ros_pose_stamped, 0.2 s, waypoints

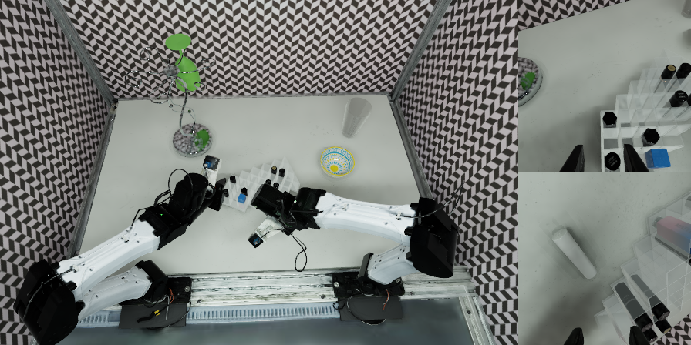R 189 -48 107, 42 14 -90, 64 66 40, 33. L 270 117 164, 78 -37 -50, -43 -90 -2, 29. Camera -155 16 933, 50 -2 -86, -3 -100 0
right_pose: {position: {x: 0.1886, y: -0.0480, z: 0.1070}, orientation: {x: 0.385, y: 0.894, z: 0.153, w: 0.168}}
right_gripper: {position: 0.0331}
left_pose: {position: {x: 0.2705, y: 0.1173, z: 0.1638}, orientation: {x: 0.845, y: -0.196, z: 0.487, w: 0.103}}
left_gripper: {position: 0.0288}

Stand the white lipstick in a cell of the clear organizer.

right_pose: {position: {x: 0.1727, y: -0.0435, z: 0.0650}, orientation: {x: 0.223, y: 0.954, z: 0.036, w: 0.197}}
right_gripper: {position: 0.0341}
left_pose: {position: {x: 0.2621, y: 0.1676, z: 0.1438}, orientation: {x: 0.928, y: -0.225, z: 0.292, w: 0.060}}
left_gripper: {position: 0.0285}
